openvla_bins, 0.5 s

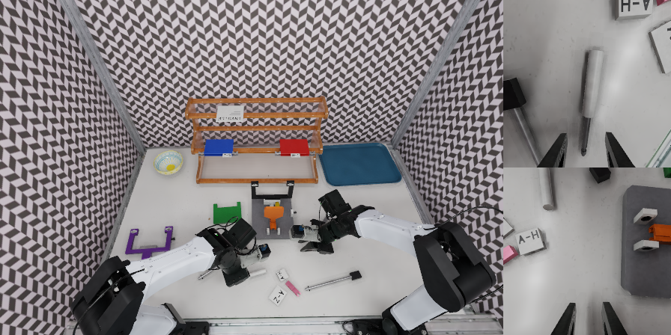R 169 256 860, -58 53 62, -8 -79 60, 26. L -36 328 810, 23 60 77, 37 68 -64, 38. Camera 875, -2 -63 -77

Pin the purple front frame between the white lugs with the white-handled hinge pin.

89 138 116 128 104 128 70 103 120 129 117 105 111 103
